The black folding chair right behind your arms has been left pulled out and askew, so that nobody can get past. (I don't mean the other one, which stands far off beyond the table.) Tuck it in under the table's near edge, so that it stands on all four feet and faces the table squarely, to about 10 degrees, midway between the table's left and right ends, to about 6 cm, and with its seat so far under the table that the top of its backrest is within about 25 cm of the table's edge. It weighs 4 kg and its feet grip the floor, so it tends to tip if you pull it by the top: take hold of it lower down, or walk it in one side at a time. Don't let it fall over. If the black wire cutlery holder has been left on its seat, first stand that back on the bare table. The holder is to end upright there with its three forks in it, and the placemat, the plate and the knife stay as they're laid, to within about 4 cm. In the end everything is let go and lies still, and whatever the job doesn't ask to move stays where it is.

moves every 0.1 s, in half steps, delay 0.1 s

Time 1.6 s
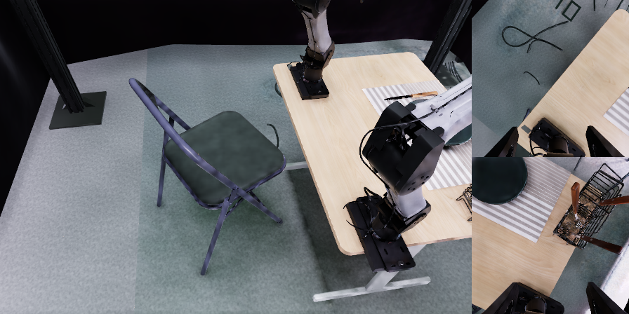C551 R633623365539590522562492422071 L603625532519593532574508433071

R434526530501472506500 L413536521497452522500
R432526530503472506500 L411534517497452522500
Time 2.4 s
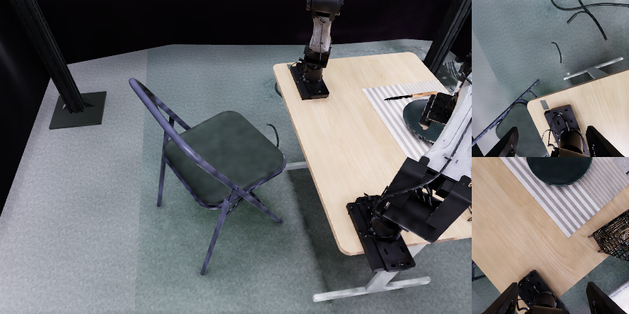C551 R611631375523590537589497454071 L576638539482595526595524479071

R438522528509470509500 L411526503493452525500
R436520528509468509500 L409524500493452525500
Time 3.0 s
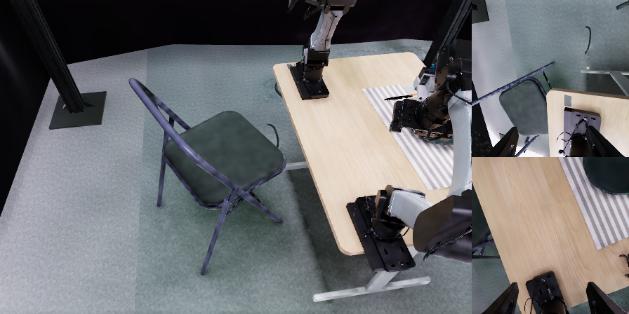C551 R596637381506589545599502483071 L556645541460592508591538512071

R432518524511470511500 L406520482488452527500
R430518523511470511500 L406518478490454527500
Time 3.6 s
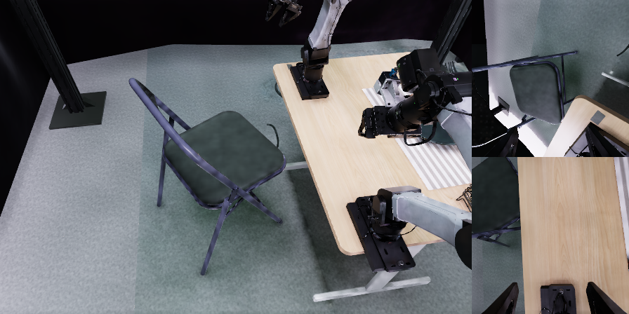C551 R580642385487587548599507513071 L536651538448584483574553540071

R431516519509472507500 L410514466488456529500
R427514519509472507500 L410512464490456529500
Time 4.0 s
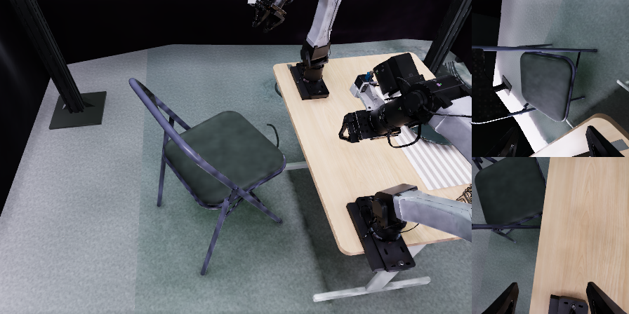C551 R569645386476585547594509532071 L522656534446577466557563553071

R429512517513476506500 L412510464492460531500
R429512515513476506500 L412508464492460533500
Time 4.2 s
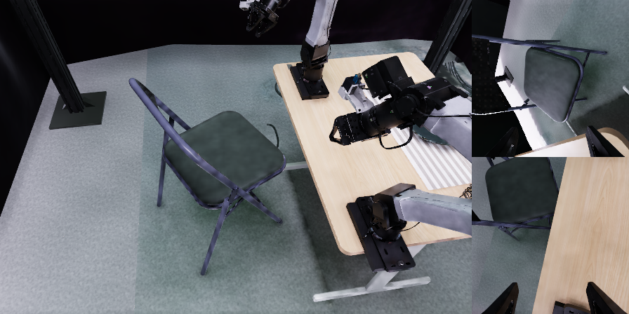C551 R564647387471584546591509540071 L516658532446574459548567557071

R429510515513476506500 L412506466494460533500
R430510513515476506500 L410502466495462536500
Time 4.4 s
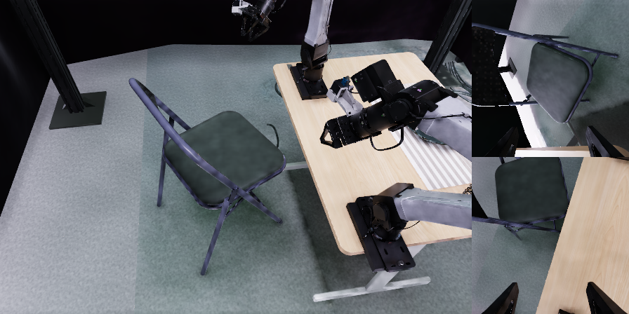C551 R558649387467583545587509548071 L510661529447570451538571560071

R428510513518476504500 L410504466497462538500
R426510509518476504500 L412504462497464538500
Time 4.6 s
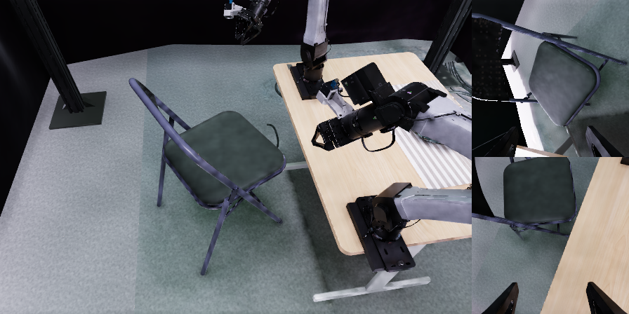C551 R553651387463582544583508555071 L503663526448566445527573563071

R426508511518478504500 L412506462495464538500
R426504511519478507500 L412506462495464540500
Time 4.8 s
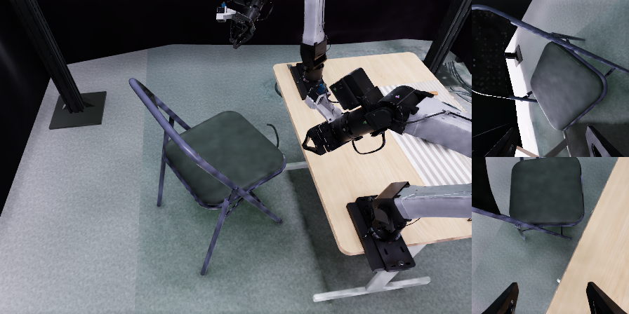C551 R549652387461581543580507560071 L499665524449563442518574564071

R426506509521478507500 L412508460495466540500
R427506507523478507500 L415510459495466540500
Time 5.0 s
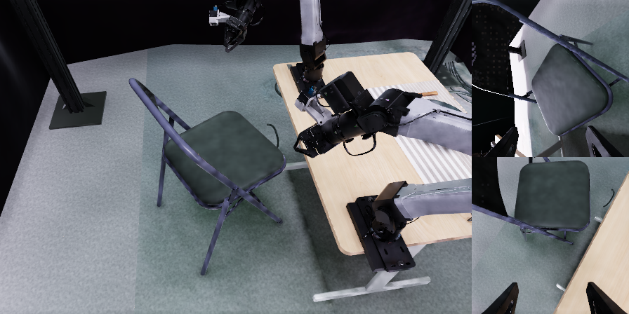C551 R543654387458580543576505565071 L492667522450559436507576565071

R425504504524478505500 L417510457495468540500
R425502504526478505500 L417510459497468542500
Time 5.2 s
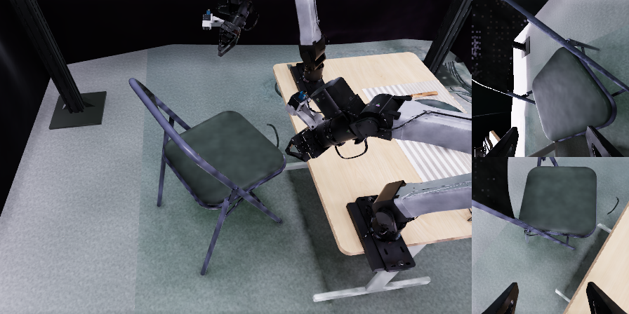C551 R538655386454578543571504570071 L486669519452555432495576565071

R423502504526478505500 L419512457495470542500
R425504502528478506500 L419512455494470544500
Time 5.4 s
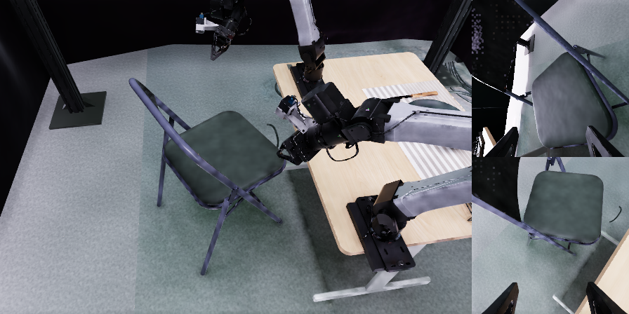C551 R531657385450575543565500576071 L478672515454551427481574564071

R423502502527478508500 L419514453494470544500
R423502500529480508500 L421516454494470544500
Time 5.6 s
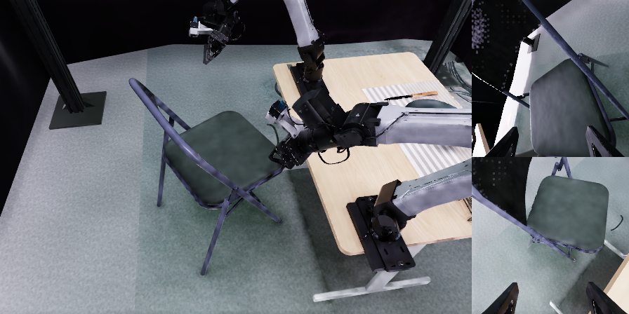C551 R525659385448573543560496580071 L472675512455547424469572562071

R423498500529480508500 L421516454496470544500
R423498500531480510500 L426516452494472544500
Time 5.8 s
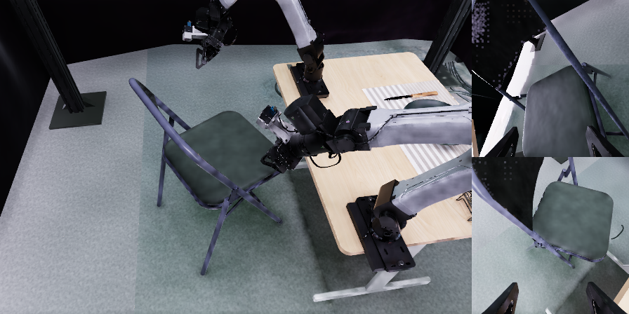C551 R520661384445571544555492583071 L465677509457543421458568560071

R423498500531480510500 L428518450494472544500
R422498498531482510500 L430520451494474544500
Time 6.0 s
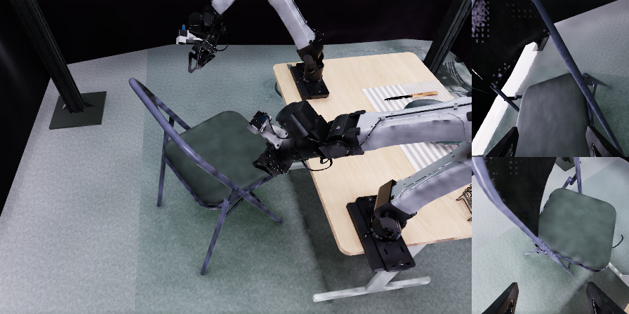C551 R515662383442568545551487585071 L459680506459539418447563557071

R420496496531482510500 L430522451494474544500
R420494496533482512500 L430520449494474544500
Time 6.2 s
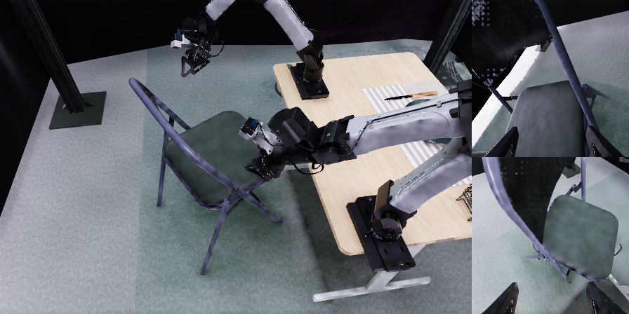C551 R509664382439565545546482587071 L453683502461536415438557553071

R422492496532482514500 L430520449494474544500
R443484501526488513500 L455510460494482533500
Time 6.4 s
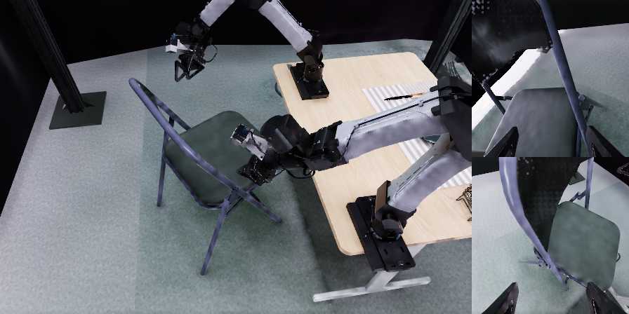C551 R504666381436562546541477588071 L447685499463533413429551550071

R448484499525490513500 L460510463492482529500
R450484498523492513500 L464508465492484527500
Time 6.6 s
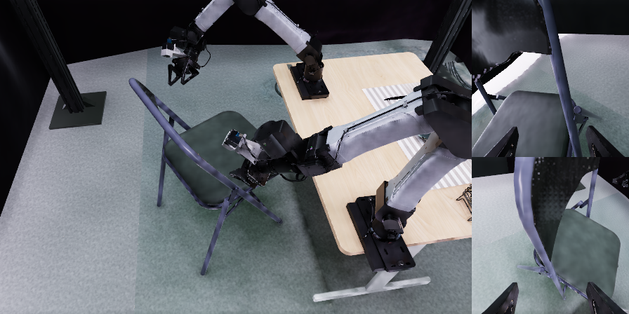C551 R499666381433558546538473588070 L443687496464530412423544546071

R450492496521490511500 L460512467492484527500
R462490497515494508500 L480512469492486517500
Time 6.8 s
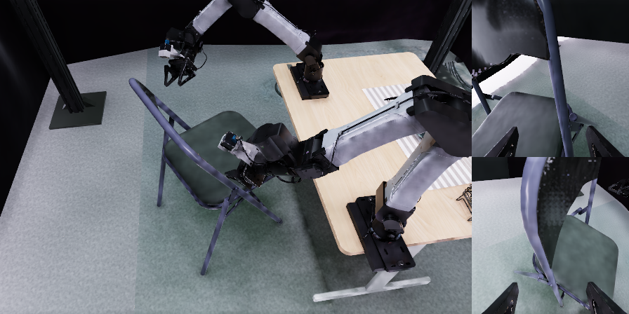C551 R496667380431555547536470588070 L439688494465528411419538544071

R466482500515496510500 L484508470492488515500
R466480500513496510500 L485504474492490513500
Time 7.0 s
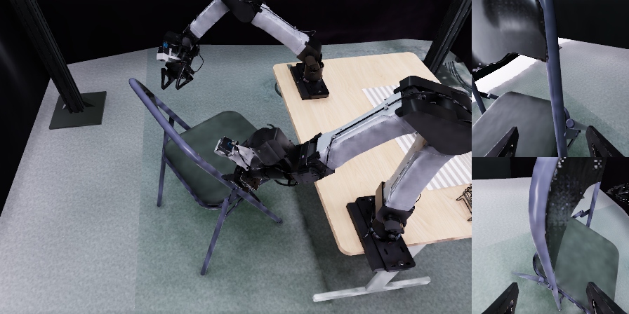C551 R494668380430554547535468588070 L437689492466527410416535542071

R464482497513494510500 L483504476492490513500
R466482500511496509500 L485506474493490511500
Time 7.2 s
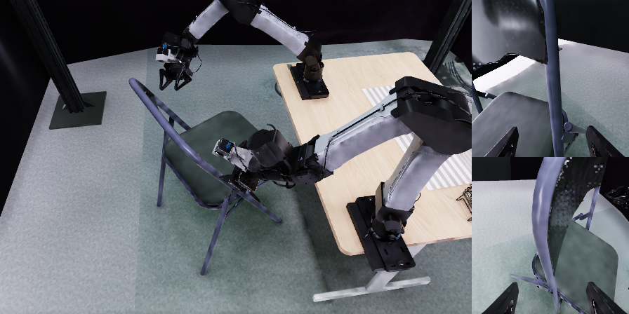C551 R493669379429552548534466588070 L436689491466526409414532541071

R466478500511496511500 L487508474493490509500
R466476500511496511500 L491508477491490509500
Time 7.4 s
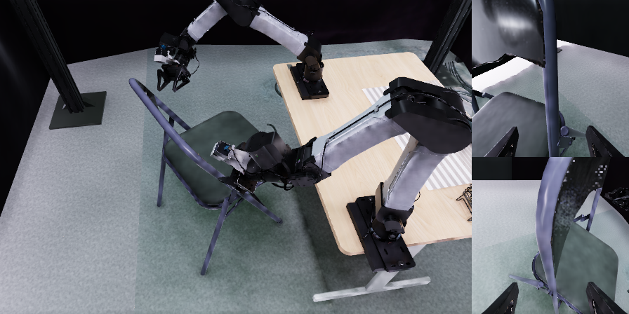C551 R492669379429552548533465588070 L434690490467525409413529540071

R468478498511496511500 L491508477491490509500
R468478498509496509500 L493508479491490509500
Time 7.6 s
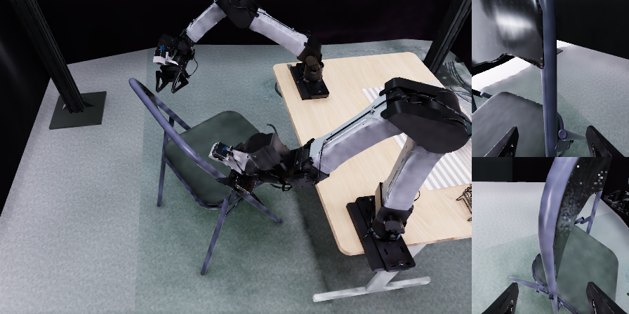C551 R491669379428550548532464587070 L433690489468524409412527538071

R472478498507498509500 L496506481491492505500
R478478501507498509500 L502502482492494503500
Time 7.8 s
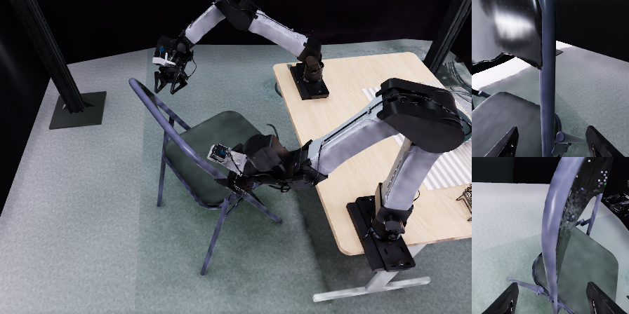C551 R490670379427550548532463587070 L432691489468524408411526538071

R482478502505500509500 L506500485492494501500
R484480502505500507500 L506502487492496499500
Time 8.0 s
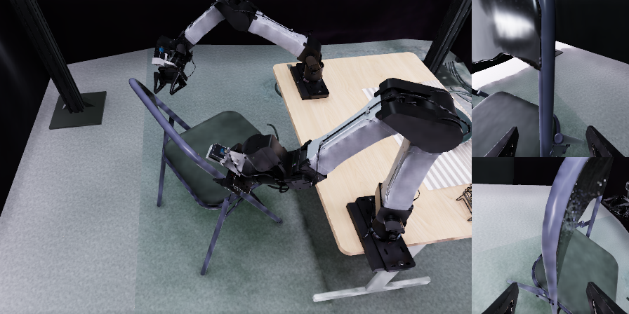C551 R489669379427548548532462587070 L431691488468523408410524537071

R486484500503500504500 L508502485492496497500
R486484500503500504500 L508502485492496497500
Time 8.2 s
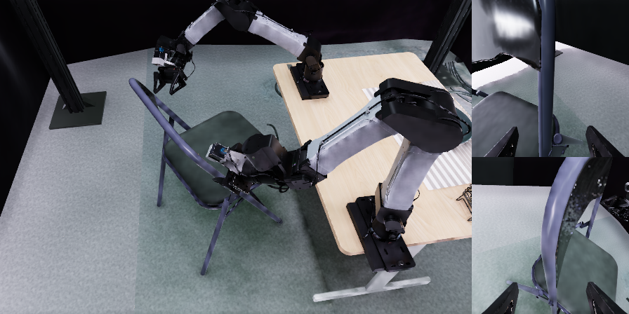C551 R488669379426548548532462587070 L431691488468523408410523537071

R488486500503500504500 L510504487492496497500
R492490501 L509506491495496495500
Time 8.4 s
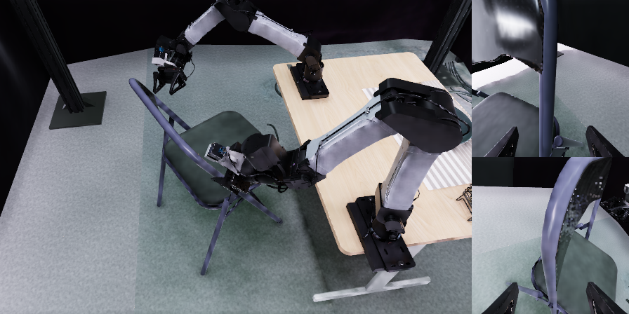C551 R488668379426547548532462587070 L431690488469522408410523536071

R498496502 L506508497497498496500
L504508501
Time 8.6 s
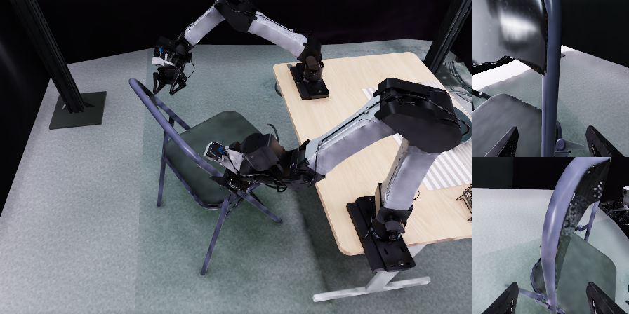C551 R487667379426546549533461586070 L431690487470520407409523535071

hold
L496492501
